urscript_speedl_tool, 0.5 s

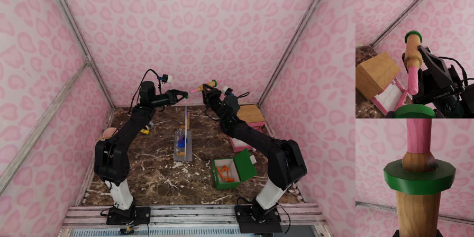R 127 500 612, -43 -17 89, -4 98 17, 27. L 23 503 565, 94 5 35, 26 -77 -59, 37. Camera 873, -1 77 64, 100 2 0

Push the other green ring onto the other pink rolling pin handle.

speedl(in_tool([0.000, 0.000, 0.000, 0.00, 0.00, 0.00]), a=5) # right
rq_move(208) # right
speedl(in_tool([0.012, -0.004, 0.025, 0.03, 0.03, 0.00]), a=5) # left
rq_move(180) # left
